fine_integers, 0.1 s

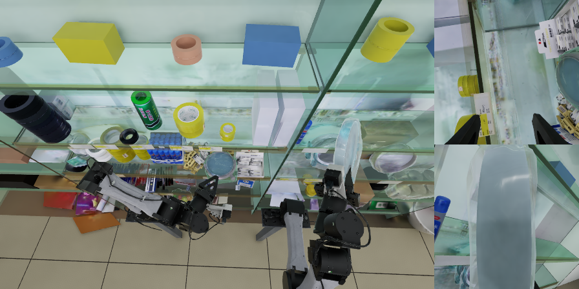R 50 -366 440, 90 -42 13, -43 -76 50, 24. L 72 6 247, 86 -51 -11, -4 15 -99, 58. Camera -198 -26 971, 52 3 -86, 4 -100 -2
4982,-36551,43999,17077,736,17301,2376,7182,564,24710,-8555,17190,-14407,5828

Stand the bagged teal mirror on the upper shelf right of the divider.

8721,-40191,43990,17129,-2209,16285,0,8146,496,21736,-9175,16568,-14301,5756
